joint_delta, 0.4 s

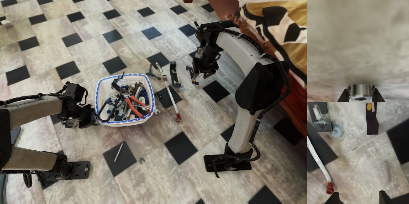R joints 13 117 112 -86 0 13, 377 -263 156, -2 0 -100, 0 -100 0, 46. L joints -12 85 37 -34 19 -116, 222 248 14, 6 -34 -94, 98 21 -1, 27. Camera -80 1 715, 50 -5 -87, -5 -100 3

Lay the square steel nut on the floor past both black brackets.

R500500500500500500501 L515466517442500516494
